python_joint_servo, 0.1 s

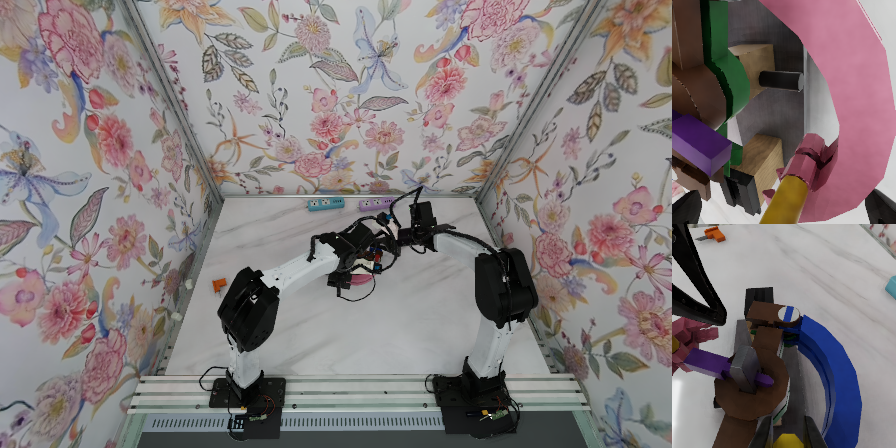R joints 15 110 75 -15 -52 -43, 414 -59 135, 19 86 -47, 98 -21 0, 17. L joints -45 107 87 -52 -17 57, 331 46 118, 42 1 -91, -90 16 -41, 93. Camera -128 70 892, 63 -1 -77, -1 -100 0
right.servo_j([0.254, 1.927, 1.317, -0.255, -0.906, -0.747])
right.gripper.move(0.017)
left.servo_j([-0.780, 1.871, 1.518, -0.916, -0.294, 0.999])
left.gripper.move(0.093)

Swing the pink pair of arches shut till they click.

left.servo_j([-0.765, 1.880, 1.522, -0.909, -0.279, 1.047])
